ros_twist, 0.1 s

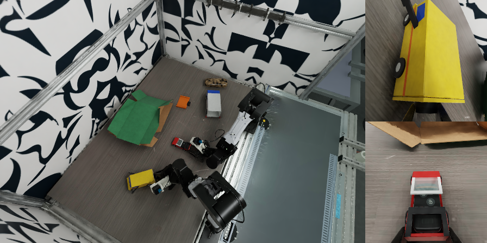R 252 31 19, 92 1 -39, 1 -100 0, 42. L 335 241 31, 84 20 -51, 53 -51 68, 23. Camera 127 384 944, 22 -45 -87, -90 -44 0

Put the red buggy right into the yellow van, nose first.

right_twist: {linear: {x: 0.000, y: 0.000, z: 0.000}, angular: {x: 0.00, y: 0.00, z: 0.00}}
right_gripper: {position: 0.028}
left_twist: {linear: {x: -0.002, y: -0.010, z: 0.021}, angular: {x: -0.48, y: 0.45, z: -0.01}}
left_gripper: {position: 0.009}
